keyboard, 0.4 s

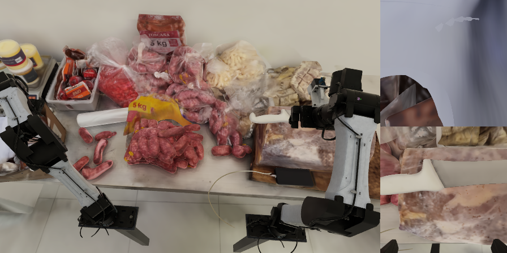R 373 609 411, 3 90 43, 100 0 -7, 94. L -623 746 503, -32 94 14, 5 -13 99, 91. Camera 914, 0 84 54, 100 0 0

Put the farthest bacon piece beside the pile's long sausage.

L> a2 r1 s1 x27
